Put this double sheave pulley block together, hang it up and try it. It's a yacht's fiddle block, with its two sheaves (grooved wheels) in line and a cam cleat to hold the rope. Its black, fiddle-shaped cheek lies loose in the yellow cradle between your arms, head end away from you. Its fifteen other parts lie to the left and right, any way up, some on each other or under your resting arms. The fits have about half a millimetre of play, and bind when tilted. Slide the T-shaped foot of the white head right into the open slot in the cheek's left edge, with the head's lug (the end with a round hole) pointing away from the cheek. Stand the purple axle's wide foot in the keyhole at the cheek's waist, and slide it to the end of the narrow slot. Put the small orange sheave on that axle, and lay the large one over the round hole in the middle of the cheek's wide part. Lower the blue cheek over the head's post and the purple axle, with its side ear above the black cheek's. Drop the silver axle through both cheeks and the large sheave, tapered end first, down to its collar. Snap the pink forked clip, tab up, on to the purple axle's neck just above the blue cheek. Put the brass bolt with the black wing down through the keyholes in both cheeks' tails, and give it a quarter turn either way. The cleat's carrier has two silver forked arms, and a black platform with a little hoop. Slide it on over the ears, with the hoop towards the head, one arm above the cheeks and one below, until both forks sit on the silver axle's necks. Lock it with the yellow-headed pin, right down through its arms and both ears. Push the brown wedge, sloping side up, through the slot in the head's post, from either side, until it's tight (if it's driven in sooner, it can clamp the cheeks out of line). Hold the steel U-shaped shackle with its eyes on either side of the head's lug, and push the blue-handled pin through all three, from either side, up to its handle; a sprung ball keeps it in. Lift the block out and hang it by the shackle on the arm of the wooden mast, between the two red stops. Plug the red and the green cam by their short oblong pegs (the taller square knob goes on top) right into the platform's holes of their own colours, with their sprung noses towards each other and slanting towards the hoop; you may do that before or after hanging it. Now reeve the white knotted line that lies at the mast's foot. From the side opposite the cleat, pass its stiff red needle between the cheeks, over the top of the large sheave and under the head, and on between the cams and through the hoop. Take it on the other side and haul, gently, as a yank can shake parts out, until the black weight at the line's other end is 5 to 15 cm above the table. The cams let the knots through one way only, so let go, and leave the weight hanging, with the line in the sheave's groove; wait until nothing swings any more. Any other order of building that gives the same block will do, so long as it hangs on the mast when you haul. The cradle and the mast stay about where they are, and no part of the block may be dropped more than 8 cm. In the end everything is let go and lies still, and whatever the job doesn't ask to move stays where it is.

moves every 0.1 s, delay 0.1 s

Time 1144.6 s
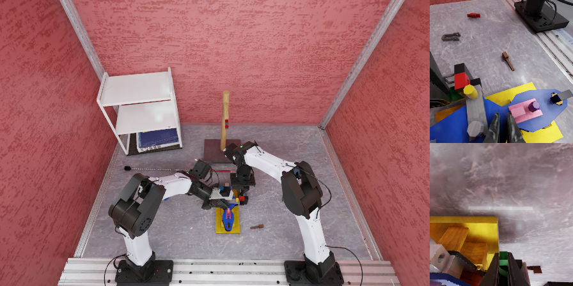C550 R531720354497598479600502499010 L517712334580553472467499406009

R500498494 L496508501500498504500
R500498495 L496508501500498504500
R500498495 L496508501500499504500
R500498495 L496508501500498504500
R500498495 L496508501500498504500
R500498495 L496508501500498504500
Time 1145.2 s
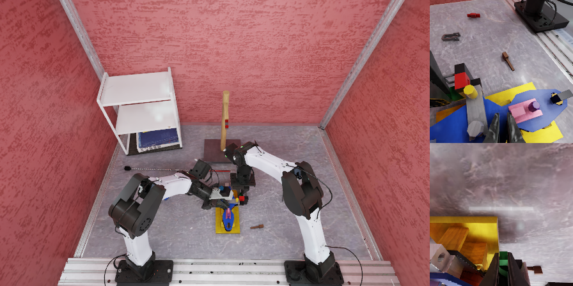C550 R531720354497598480600503498010 L517712334580553472467499406009

R500498495 L496508501500498504500
R500498495 L495508500500499504500
R500499495 L495508500500499504500
R500499495 L496508501500498504500
R500499495 L496508501500498504500
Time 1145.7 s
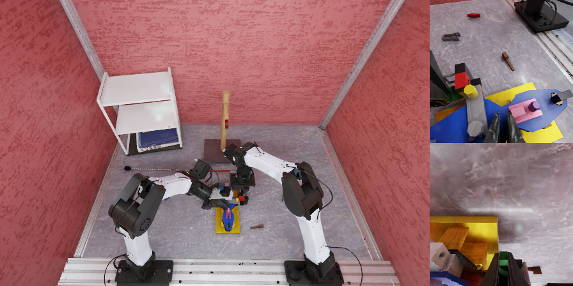C550 R531720354498598481600501499010 L517712334580553472467499406009

R500499495 L496508501500498504500
R500499495 L496508501500499504500
R500499495 L496508501500498504500
R500499495 L496508501500498504500
R500499496 L496508501500498504500
R500500498499500500490 L496508501500499504500
R499500500 L496508500500499504500
L496508501500498504500
L496508501500498504500
R499500500500500500514 L496508501500498504500
R499500500500500500510 L496508501500499504500
